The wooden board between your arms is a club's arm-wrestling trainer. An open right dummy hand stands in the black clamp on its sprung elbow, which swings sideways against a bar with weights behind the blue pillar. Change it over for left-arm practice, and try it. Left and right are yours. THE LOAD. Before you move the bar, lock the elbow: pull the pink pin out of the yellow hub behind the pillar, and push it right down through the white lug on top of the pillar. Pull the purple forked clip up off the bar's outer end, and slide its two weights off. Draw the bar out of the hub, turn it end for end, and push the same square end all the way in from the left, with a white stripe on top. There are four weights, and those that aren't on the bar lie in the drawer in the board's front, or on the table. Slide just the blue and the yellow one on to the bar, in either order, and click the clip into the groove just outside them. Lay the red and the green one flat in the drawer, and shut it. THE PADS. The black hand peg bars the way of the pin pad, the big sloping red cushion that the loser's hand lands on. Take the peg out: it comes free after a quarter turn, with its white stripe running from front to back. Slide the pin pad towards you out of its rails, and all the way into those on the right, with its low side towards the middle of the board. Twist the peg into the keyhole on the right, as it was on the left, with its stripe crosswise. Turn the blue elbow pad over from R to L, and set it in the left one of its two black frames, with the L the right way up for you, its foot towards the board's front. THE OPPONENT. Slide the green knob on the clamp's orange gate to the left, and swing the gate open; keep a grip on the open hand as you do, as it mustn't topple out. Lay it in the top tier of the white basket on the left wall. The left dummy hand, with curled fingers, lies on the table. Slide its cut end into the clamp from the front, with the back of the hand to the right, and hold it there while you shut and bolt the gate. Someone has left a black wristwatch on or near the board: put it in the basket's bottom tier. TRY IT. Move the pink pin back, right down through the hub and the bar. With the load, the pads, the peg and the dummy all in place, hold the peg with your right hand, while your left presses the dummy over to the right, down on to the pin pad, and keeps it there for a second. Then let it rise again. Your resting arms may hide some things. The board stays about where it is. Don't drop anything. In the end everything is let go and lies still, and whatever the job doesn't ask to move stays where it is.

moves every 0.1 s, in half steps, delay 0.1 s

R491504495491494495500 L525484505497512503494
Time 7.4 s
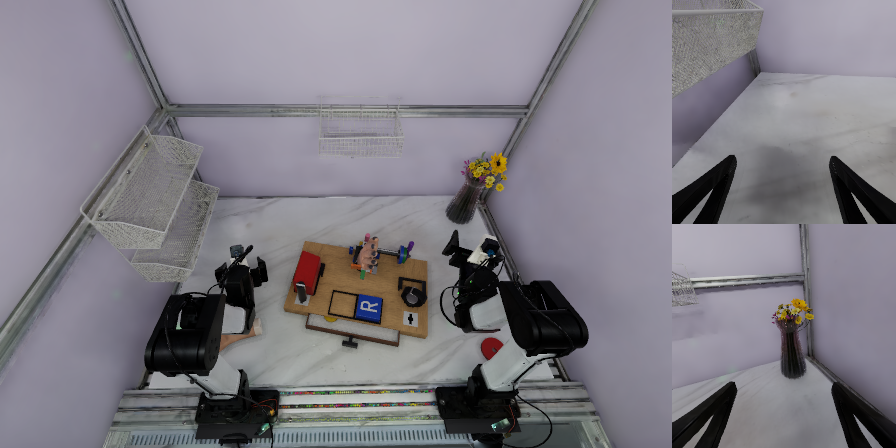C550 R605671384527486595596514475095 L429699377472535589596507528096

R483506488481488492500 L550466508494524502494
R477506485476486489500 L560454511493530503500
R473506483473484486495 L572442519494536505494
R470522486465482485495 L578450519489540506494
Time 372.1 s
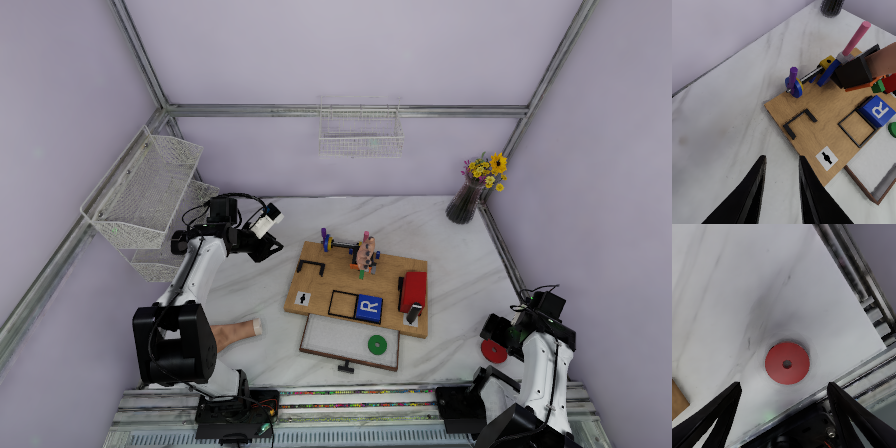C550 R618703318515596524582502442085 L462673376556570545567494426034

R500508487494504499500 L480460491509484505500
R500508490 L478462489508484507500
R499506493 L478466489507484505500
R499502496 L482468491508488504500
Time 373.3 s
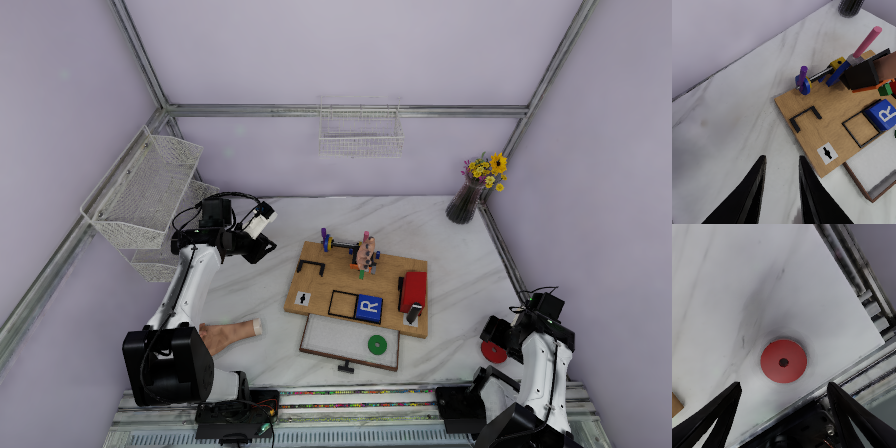C550 R618704316516596521580500440085 L457668373547572552575499434034

L501494507
L501496504
L501498504
hold
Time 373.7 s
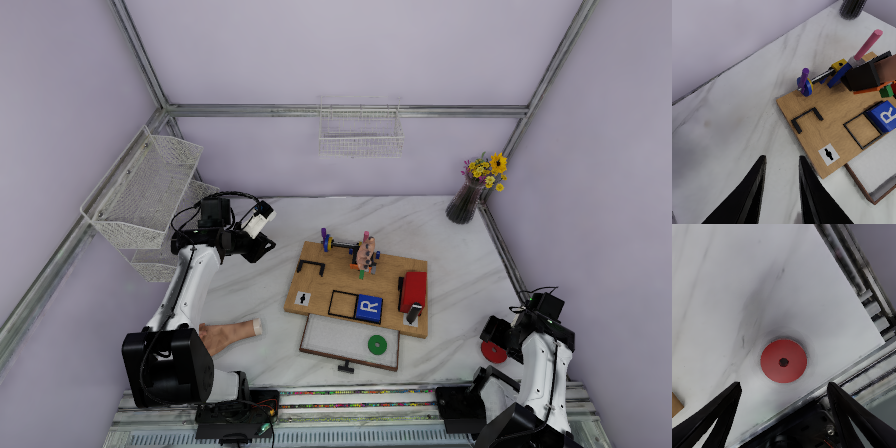C550 R618704316516596521580500440085 L457667374546571553576500435034

hold
hold
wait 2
R502522506
R505538509
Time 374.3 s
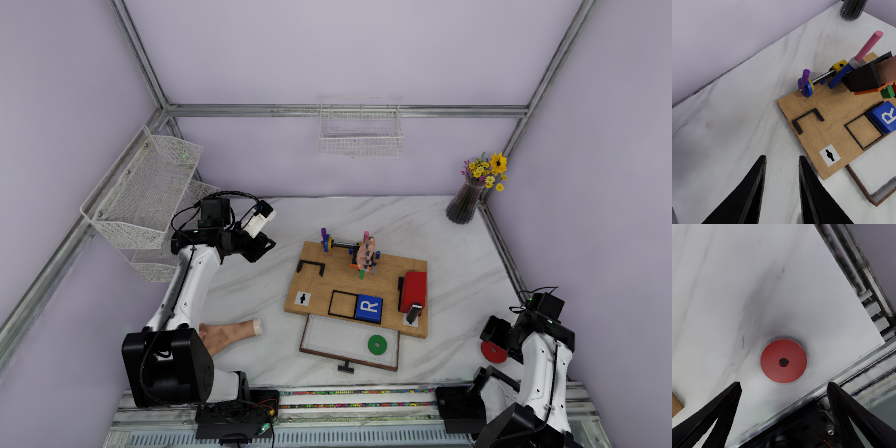C550 R618704316516596521580500440085 L457667374546570554576500435034

R506550511
R508536509
R509528514505500496495
R510524515505500496495
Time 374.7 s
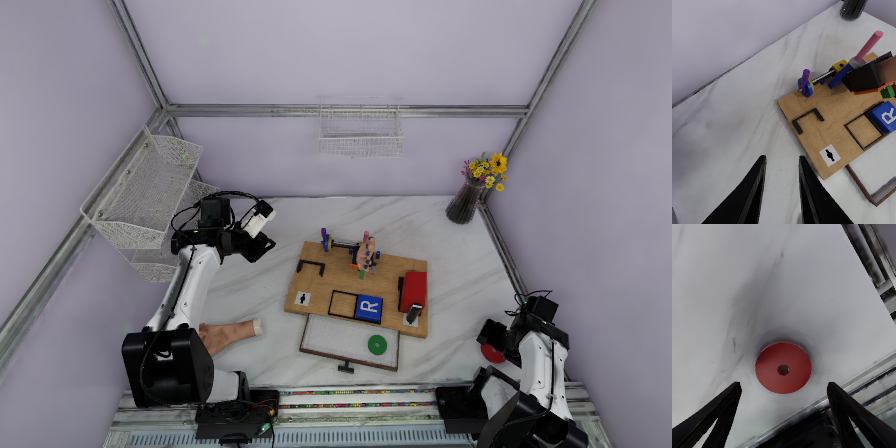C550 R618710316514597519580500440085 L457667374546570554576500435034

R506528511
R506526508
R506522508
R506520508
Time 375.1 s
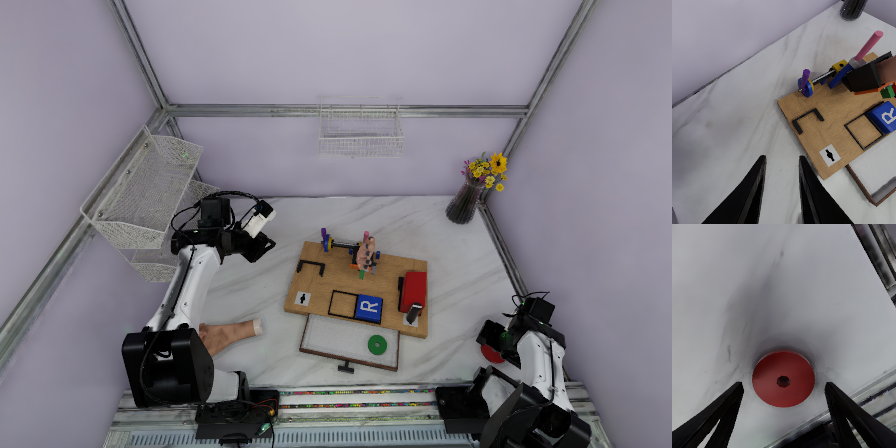C550 R619714317515597520580500440081 L457667374546570554576500435034

R505522506
R504522505
R503518503
R503510503
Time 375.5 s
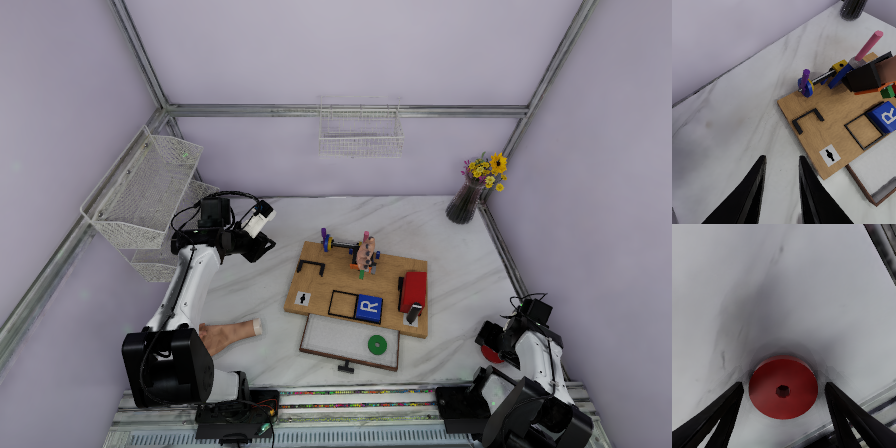C550 R619716317515597520580500440081 L457667374546570554576500435034

R503506503
R501506502
R500506500
R500506500
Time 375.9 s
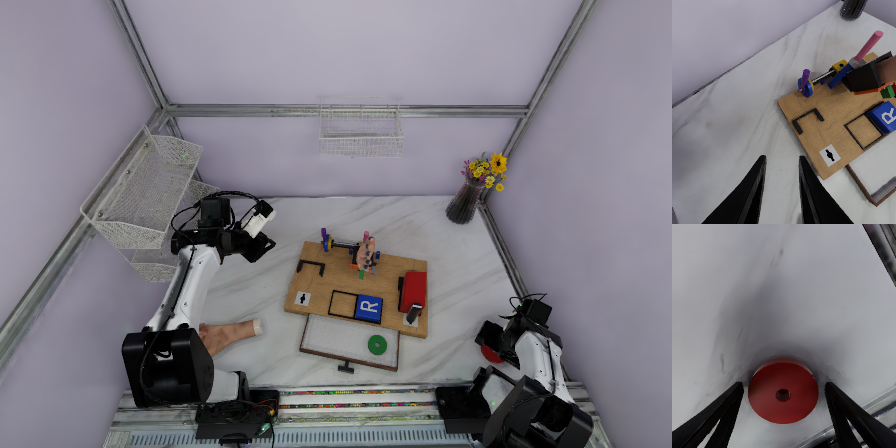C550 R620717318515597521580500440081 L457667374546570554576500435034

R500504500
hold
hold
R499502498500500500494
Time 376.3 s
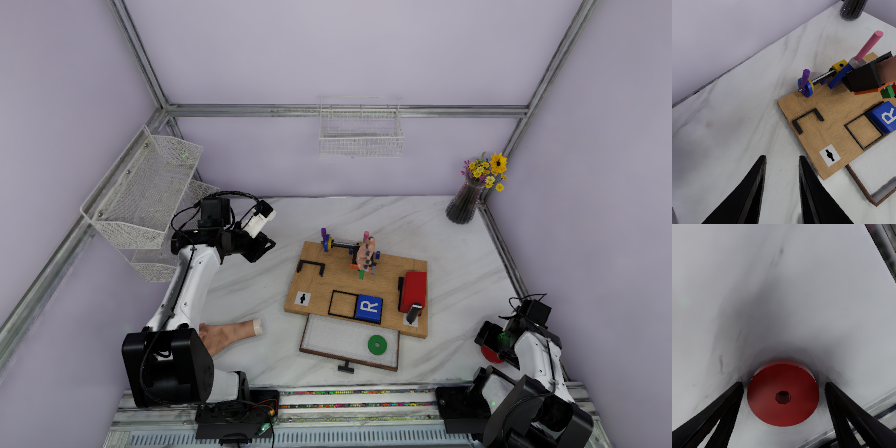C550 R620717318516596521580500440081 L457667374546570554576500435034

R499502498500500500494
R500500500500500500488
R500500500500500500488
R501498502500500500488
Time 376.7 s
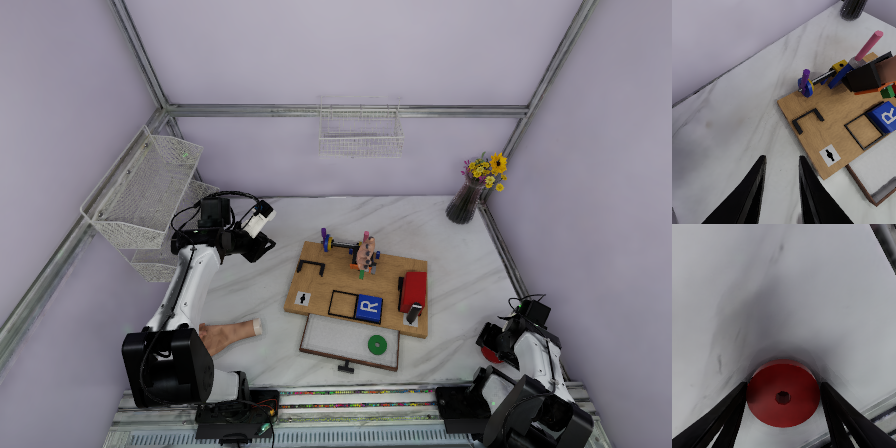C550 R619718318515597521580500440071 L457667374546570554576500435034

R501498502502500499488
R501498502502500499494
R501498502500500500494
R500500500500500500494
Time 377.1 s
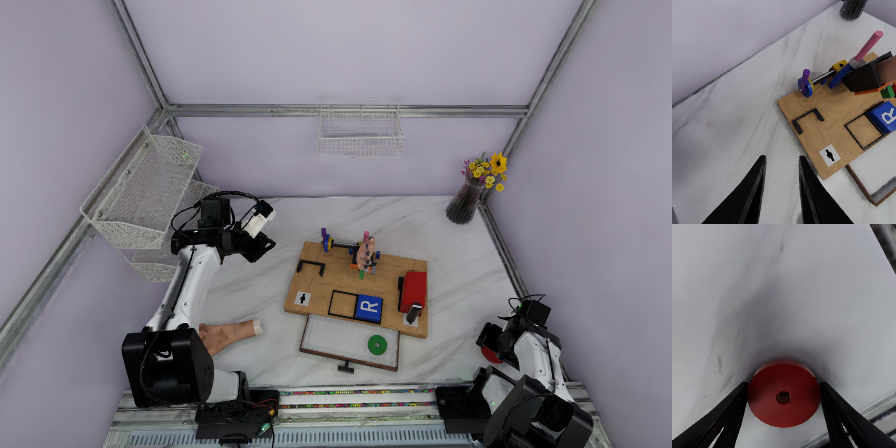C550 R619718318515597521580500440070 L457667374546570554576500435034

R500500500500500500504
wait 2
R496470501
R488440502500498500500
R450418502500486500500
R421406510504478499500
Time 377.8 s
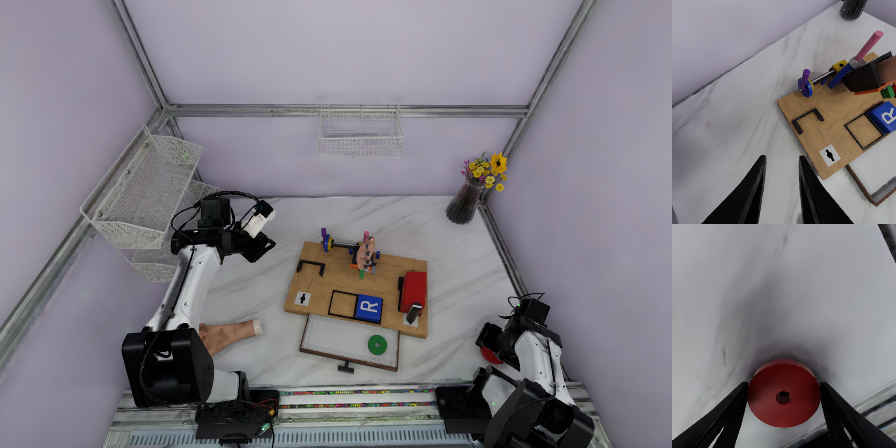C550 R618716317514597519580500441070 L457667374546570554576500435034

R404422506503476500500
R407446490497486505500
R422458486494494502500
R454468488
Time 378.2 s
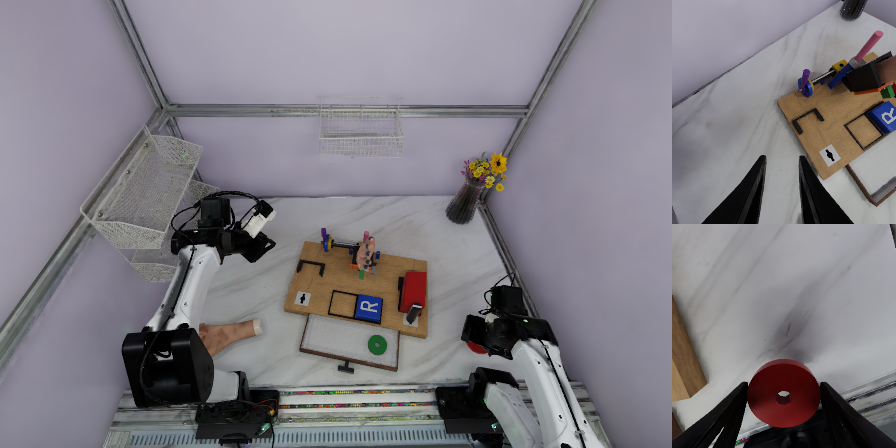C550 R604704320510596526591501459070 L457667374546570554576500435034

R456464500502504499500
R450464505503502497500
R431460510506492498500
R450466512507498499500
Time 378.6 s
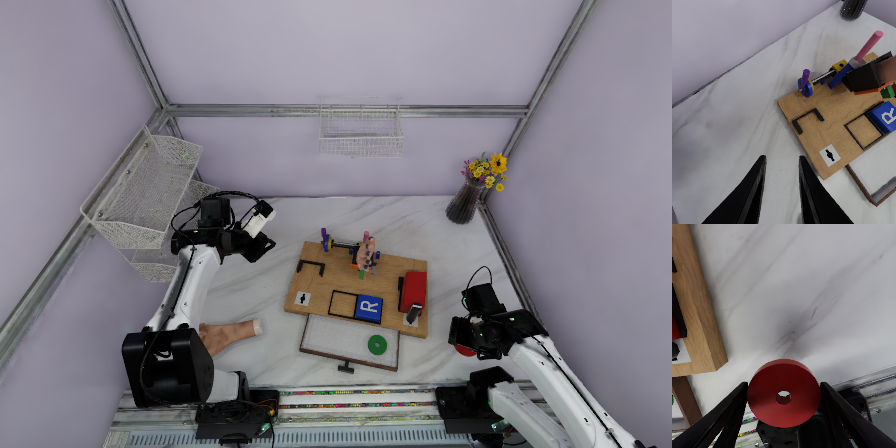C550 R591701318508597522595500469070 L457667374546570554576500435034

R453468515507502499500
R446468516507500499500
R426466516507490499500
R444470517508496501500
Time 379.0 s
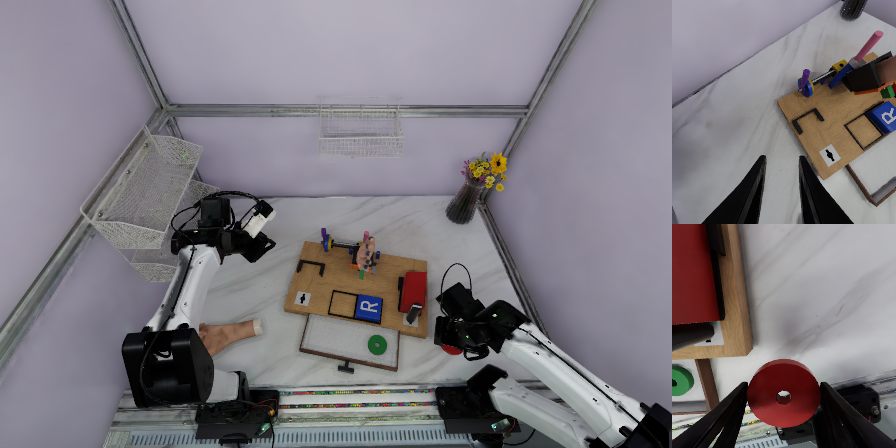C550 R581699318506597522597499478070 L457667374546570554576500435034

R444474520510496502500
R437476520510494502500
R417472521513486503500
R408476523511484504500
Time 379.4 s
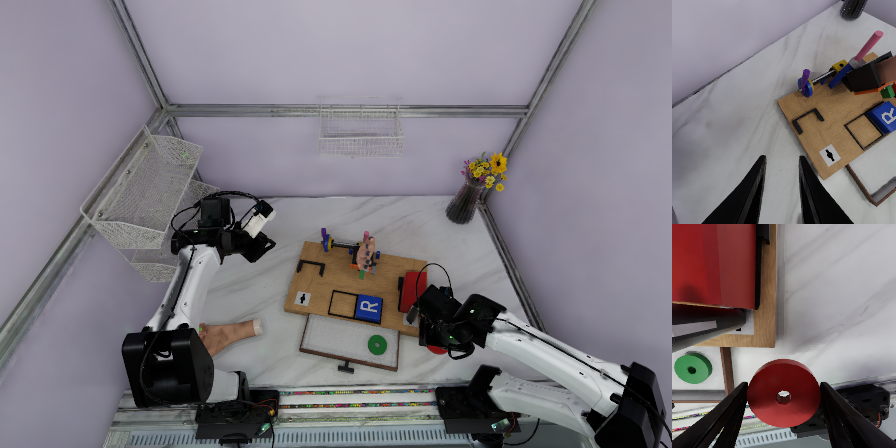C550 R571698318506598520599497486070 L457667374546570554576500435034

R406480524512484506500
R412482525512484506500
R411486523511482507500
R408488523511482507500
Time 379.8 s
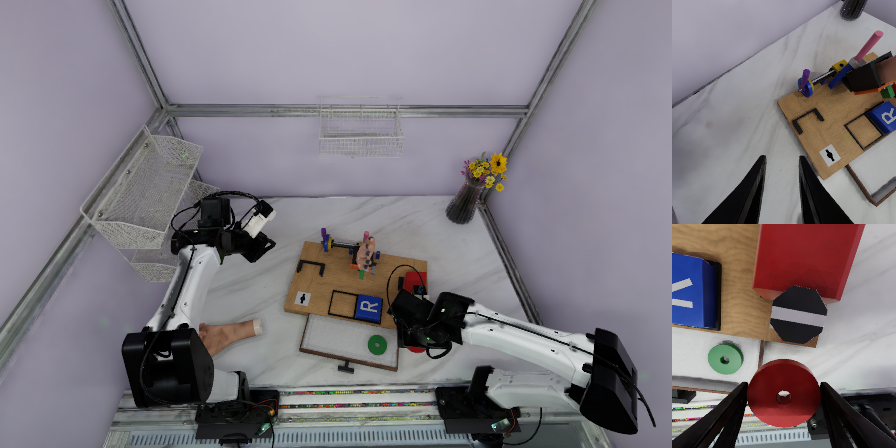C550 R557698319503598522600497498070 L457667374546570554576500435034

R404490524509480505500
R430486521509486505500
R428490522509486505500
R424492521509482505500
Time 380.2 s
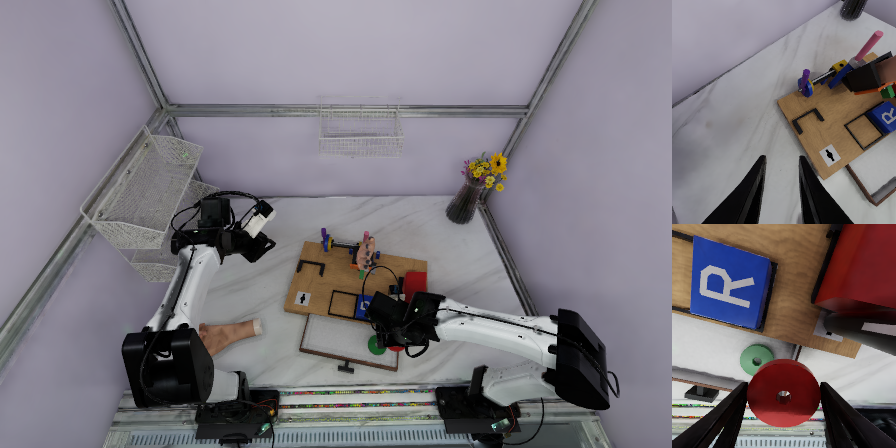C550 R544700321500597522600498507070 L457667374546570554576500435034

R410500519508476504500
R428496520508480504500
R427498518508480507500
R421502517508478507500
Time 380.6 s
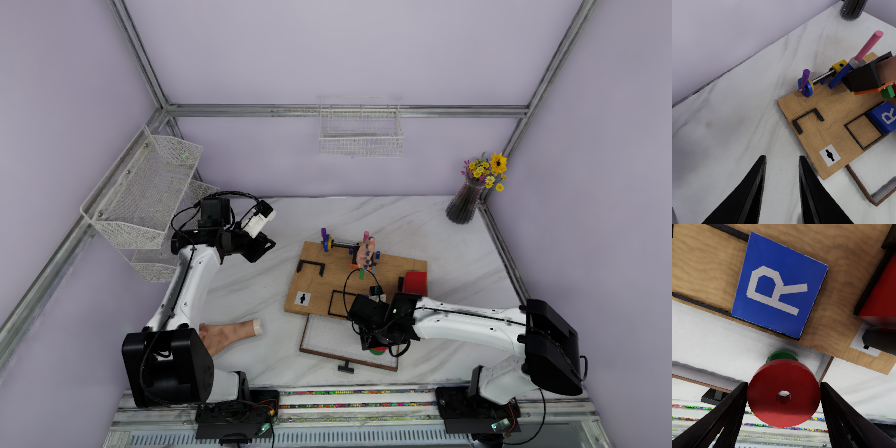C550 R534703322498597523599498516070 L457667374546570554576500435034

R420508516507478505500
R420516516507478505500
R430516515506482508500
R437514515506484508500
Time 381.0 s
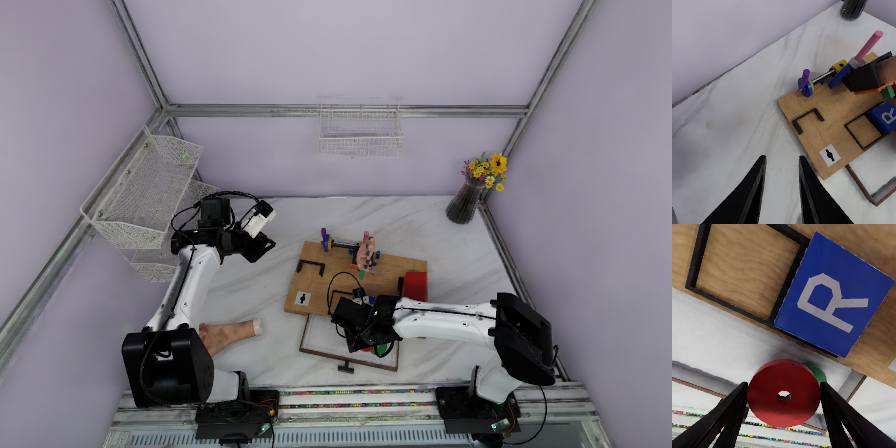C550 R525707322497597523597497524070 L457667374546570554576500435034

R448504512505486506500
R460504512505490506500
R469504510503492507500
R478508510503494507500
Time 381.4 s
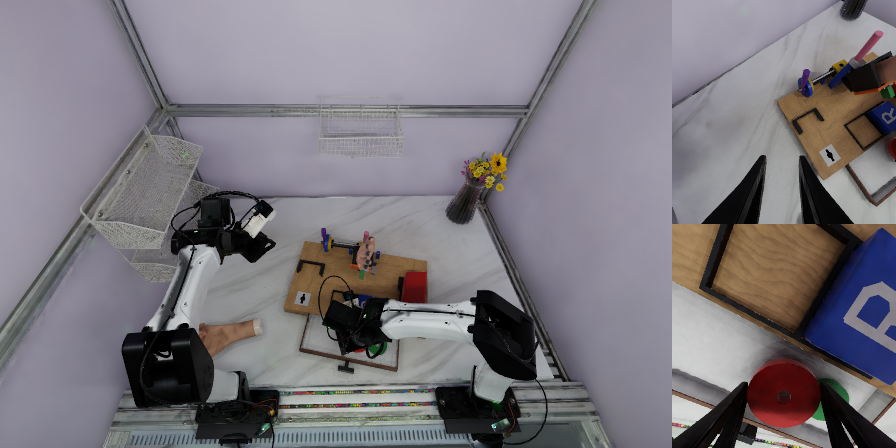C550 R519711323495597523595498530070 L457667374546570554576500435034

R484512508504496505500
R489514506
R495516504
R495516504
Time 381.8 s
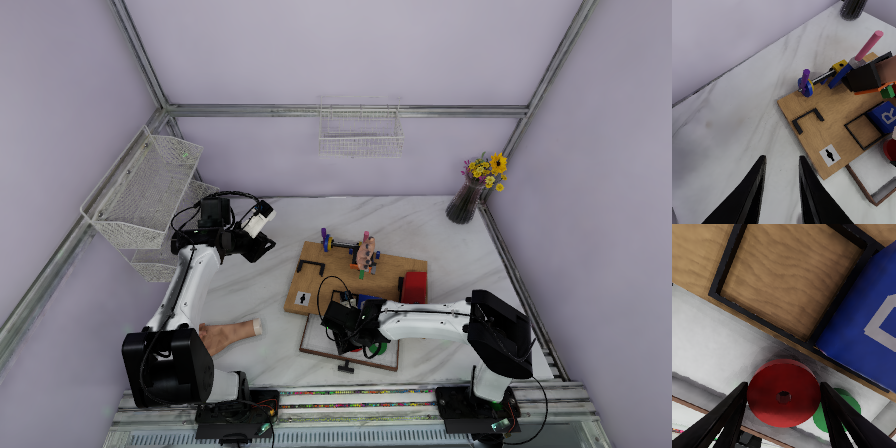C550 R517713324492597524595500531070 L457667374546570554576500435034

R495516504
R495512504
R495506504
R495502504
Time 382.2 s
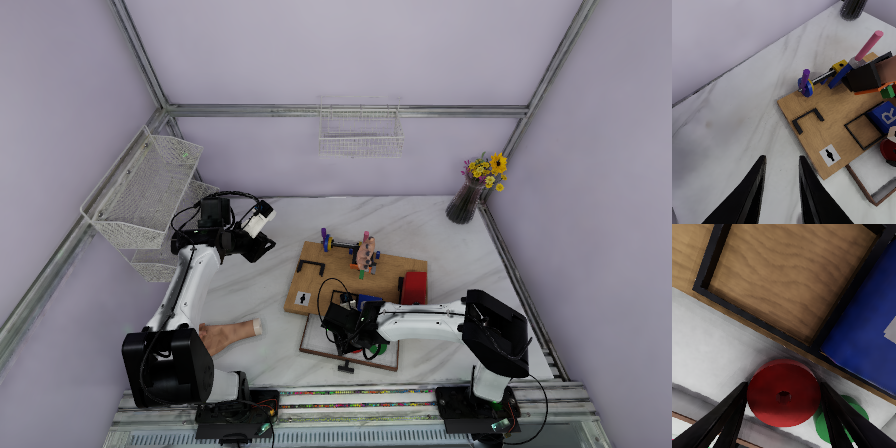C550 R517715324493597524595500531070 L457667374546570554576500435034

R495502504
R495502504
R495502504
R497502503
hold
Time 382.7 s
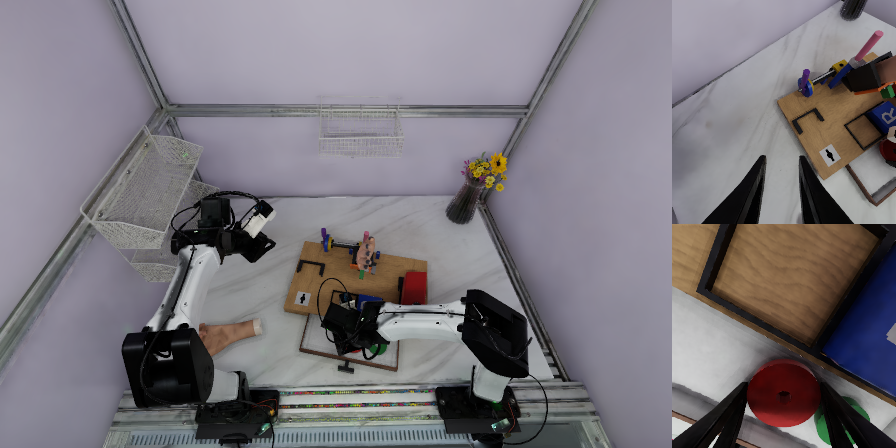C550 R517716324492597524595500531070 L457667374546570554576500435034

hold
R498502501500500500514
R500502503500500500509
R501502502499500498505
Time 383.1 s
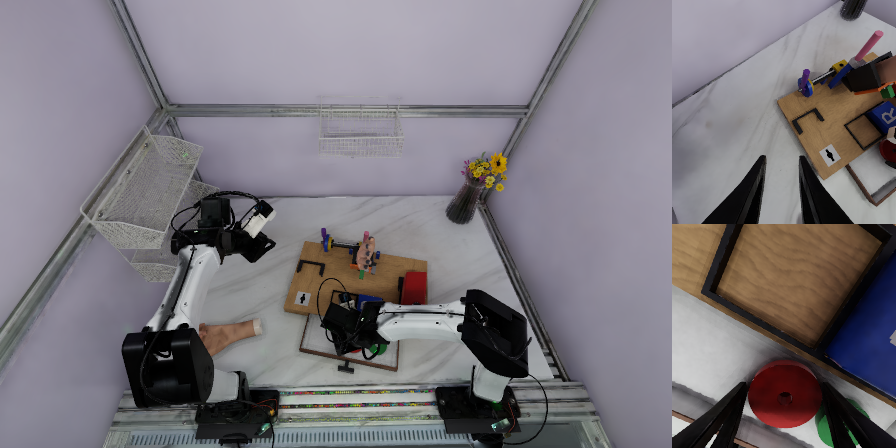C550 R517716324491596525595500532073 L457667374546570554576500435034

R507502499
R509500498
R509500498
R509500498
R510458487502496499494
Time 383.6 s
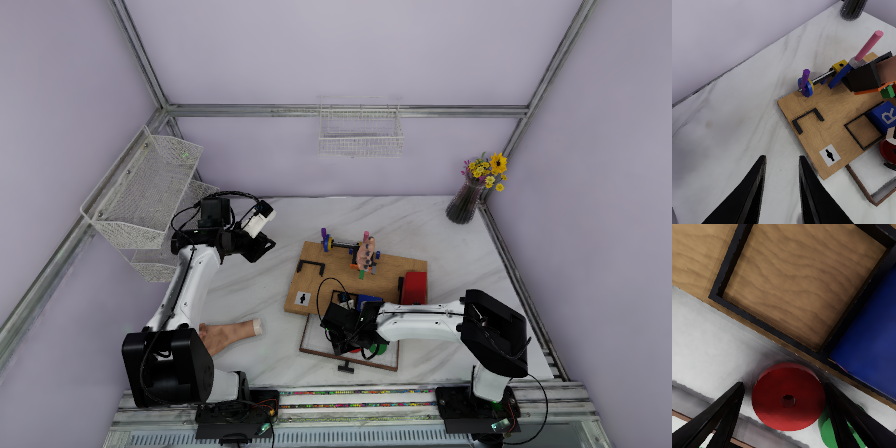C550 R516716324490596525595501532079 L457667374546570554576500435034

R514416476507492502494
R516402456516480510488
R515398442524468520488
R524434434529462520488
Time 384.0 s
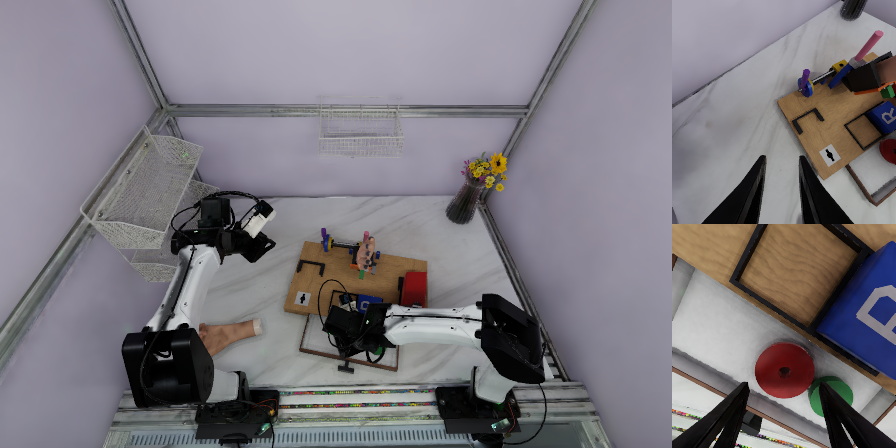C550 R518707320488595527592500538067 L457667374546570554576500435034

R531470434531460519488
R526502437531462519488
R515510442533462525488
R499520457529470526488
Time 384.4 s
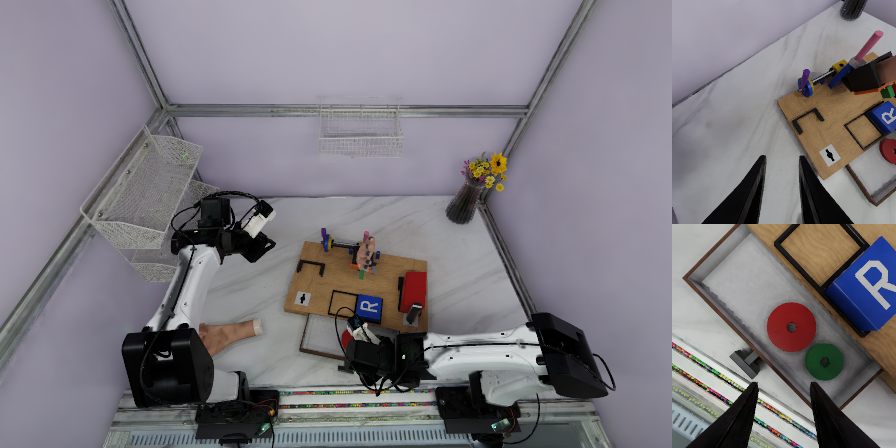C550 R524704308477591534582499557051 L457667374546570554576500435034

R489528473524478527488
R478530495516490526488
R474530503510496522488
R473518517506500521488
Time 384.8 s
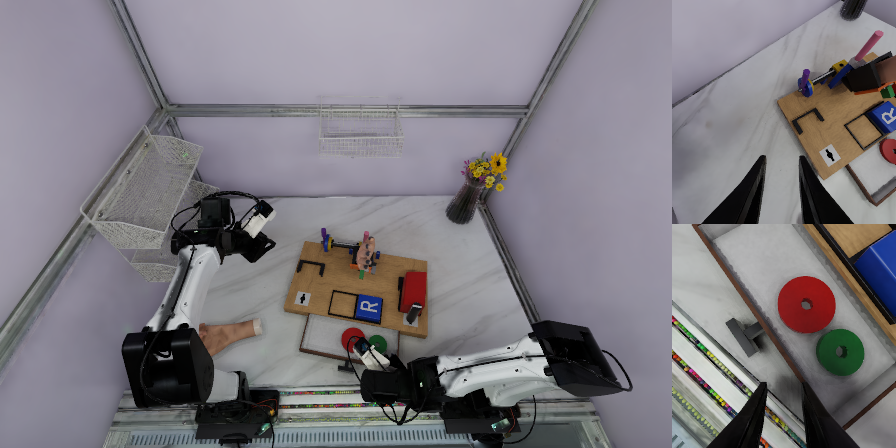C550 R528712301467585540572496569030 L457667374546570554576500435034

R482512525504500515488
R488498536503500513488
R487490541501500514490
R492486550502500512492
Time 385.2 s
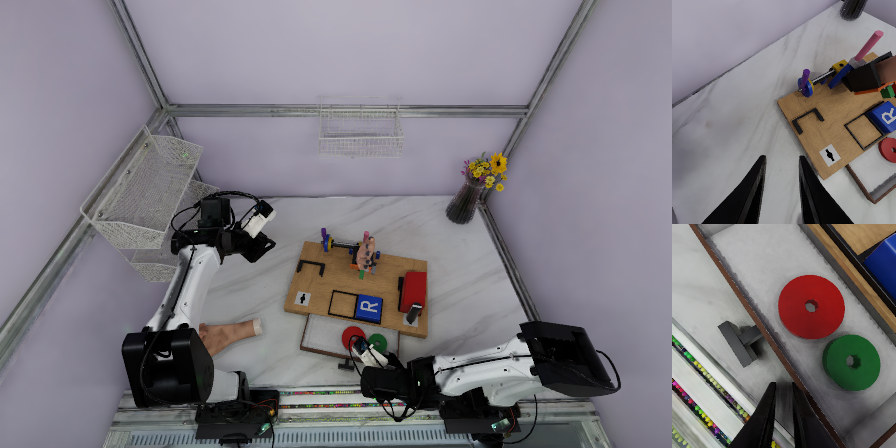C550 R527716305464584541572497569012 L457667374546570554576500435034

R494482553502498512494
R496480555502496512495
R494480556503496513500
R494480556504496512500
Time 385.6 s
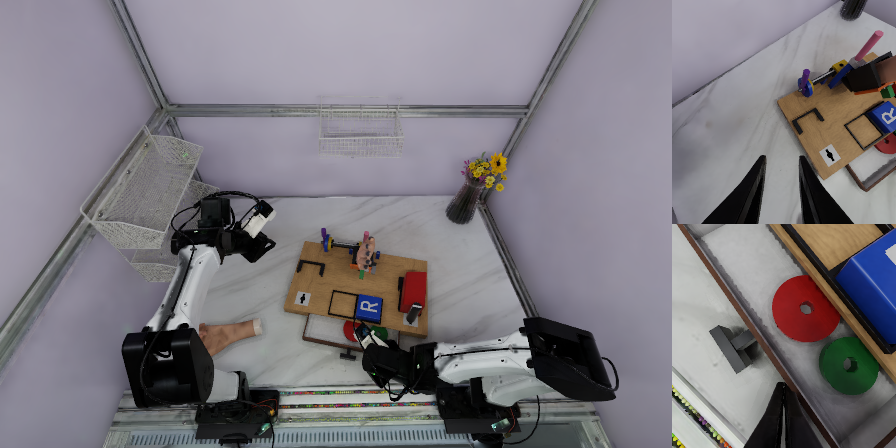C550 R528716312465585541573497568000 L457667374546570554576500435034

R494480556504494512500
R490480539504494512504
R489482537506494513500
R489482534506496513500
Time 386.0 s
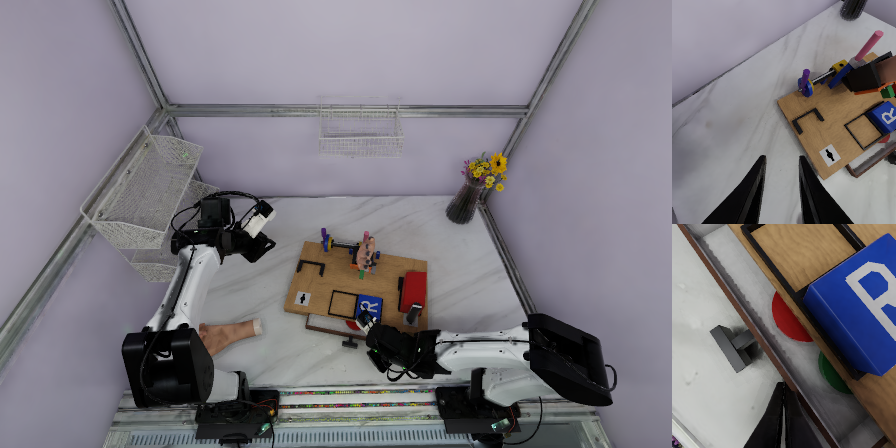C550 R530716320465585540573498568000 L457667374546570554576500435034

R489482537506498513500
R488482530504498512500
R487484526504498512500
R487486526504498512500
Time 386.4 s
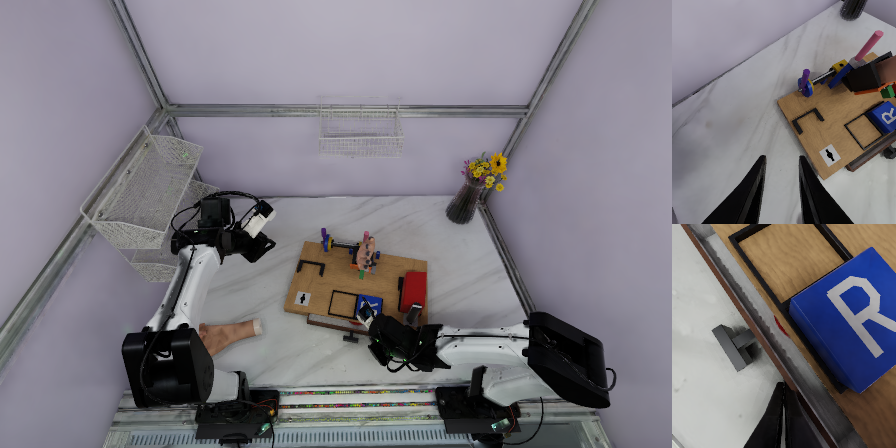C550 R531716324464585539572498569000 L457667374546570554576500435034

R486486527504500512500
R486486527506500511500
R486488527506500511500
R487486529504500512500
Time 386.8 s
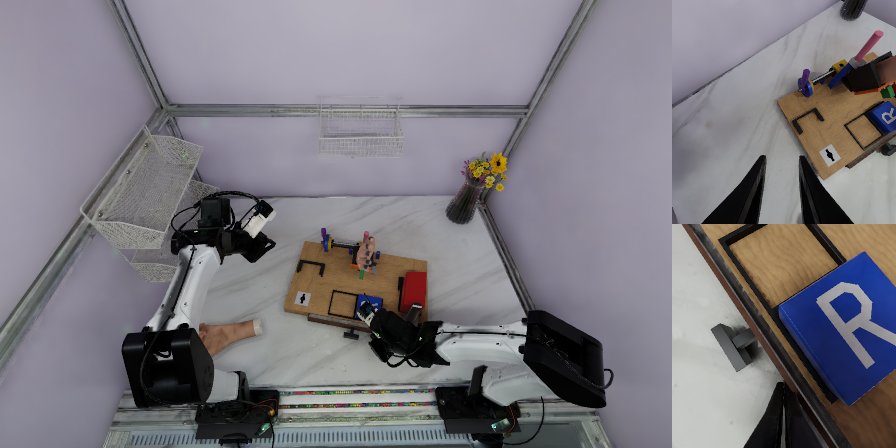C550 R531716326464585539572498570000 L457667374546570554576500435034

R485484525504500512500
R484482518504500512500
R483482514504500512500
R483482511504500512500
